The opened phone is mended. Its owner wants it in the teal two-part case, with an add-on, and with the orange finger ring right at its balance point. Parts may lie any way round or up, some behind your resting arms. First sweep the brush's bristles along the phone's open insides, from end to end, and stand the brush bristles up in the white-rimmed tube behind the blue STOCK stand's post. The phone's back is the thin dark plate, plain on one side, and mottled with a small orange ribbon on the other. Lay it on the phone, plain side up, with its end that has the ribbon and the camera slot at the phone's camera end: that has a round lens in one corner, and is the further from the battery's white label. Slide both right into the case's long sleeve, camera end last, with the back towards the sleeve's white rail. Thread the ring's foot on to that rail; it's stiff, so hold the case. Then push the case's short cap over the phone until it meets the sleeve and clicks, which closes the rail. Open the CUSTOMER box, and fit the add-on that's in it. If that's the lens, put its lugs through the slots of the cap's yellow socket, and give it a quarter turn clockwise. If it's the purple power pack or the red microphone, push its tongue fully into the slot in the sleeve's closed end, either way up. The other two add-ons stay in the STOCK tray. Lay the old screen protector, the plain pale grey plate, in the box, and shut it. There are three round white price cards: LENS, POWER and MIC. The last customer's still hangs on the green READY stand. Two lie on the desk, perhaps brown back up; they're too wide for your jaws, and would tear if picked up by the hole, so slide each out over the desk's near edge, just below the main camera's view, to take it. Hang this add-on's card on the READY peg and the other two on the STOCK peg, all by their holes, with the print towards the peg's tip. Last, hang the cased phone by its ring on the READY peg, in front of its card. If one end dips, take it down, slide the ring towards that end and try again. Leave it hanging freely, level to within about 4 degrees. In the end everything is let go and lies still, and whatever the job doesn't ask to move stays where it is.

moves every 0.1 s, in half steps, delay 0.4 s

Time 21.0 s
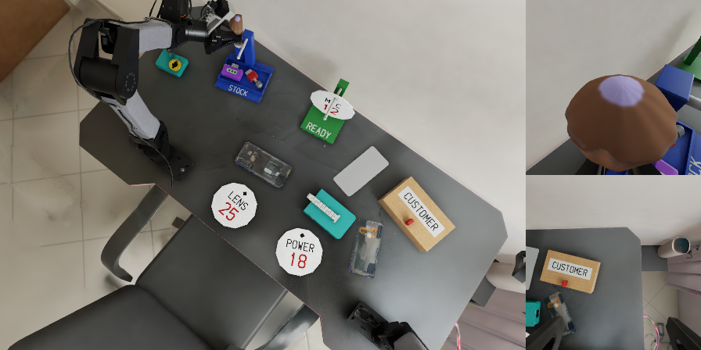C579 R631663236530588537578500438092 L482713395589543517519499402019

R416576501486486501500
R415580504487488500500 L497500500
R414588505488490501500 L472480489496502501500
R413592508490492503500 L446460478493502500500
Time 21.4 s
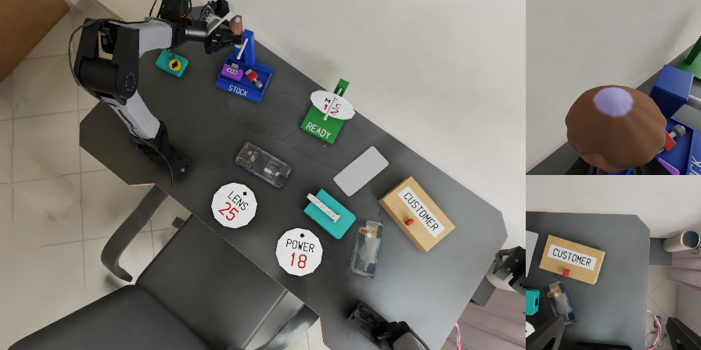C579 R622673236522593531584498445092 L482713395589543517519500402029

R413594508492494503500 L424444482498502501500
R413596511492496503500 L417428493512500499500
R411602512491498504500 L447448490509504498500
R411606515488498507500 L474480479499504498500
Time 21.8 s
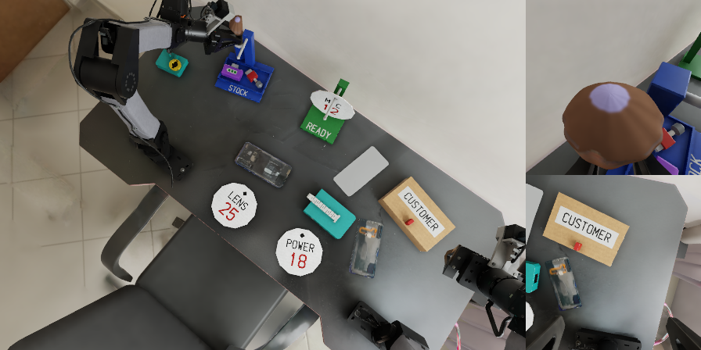C579 R605689237514596523590497457092 L479714394588544515519497402029

R404608512487496512500 L496492478494506499500
R398612511485496516500 L501488484496504498500
R405606507485496516500 L503488488
R412598503485494516500 L503486490
